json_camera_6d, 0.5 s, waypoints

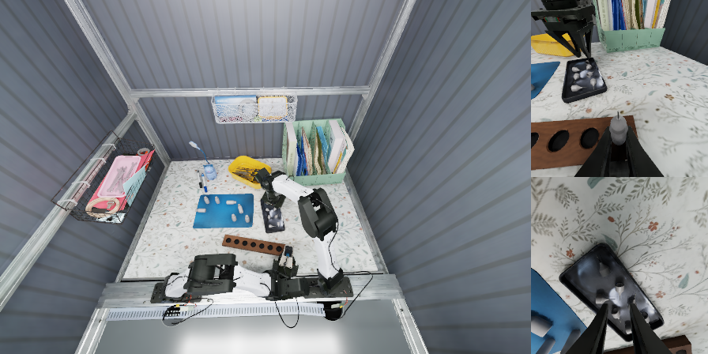R 47 142 959, 9 52 85, 89 34 -30, 27. L 98 330 834, 23 -50 84, 97 18 -16, 19. Camera 892, -1 -63 -77
{"right": {"position": [0.047, 0.142, 0.959], "rotation": [0.444, -0.786, 0.430, 0.891, 0.337, -0.305], "gripper": 0.027}, "left": {"position": [0.098, 0.330, 0.834], "rotation": [0.069, -0.848, -0.526, 0.971, 0.177, -0.158], "gripper": 0.019}}

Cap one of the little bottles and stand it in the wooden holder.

{"right": {"position": [0.047, 0.142, 0.959], "rotation": [0.444, -0.787, 0.429, 0.891, 0.336, -0.305], "gripper": 0.028}, "left": {"position": [0.097, 0.331, 0.835], "rotation": [0.083, -0.854, -0.514, 0.970, 0.187, -0.154], "gripper": 0.034}}
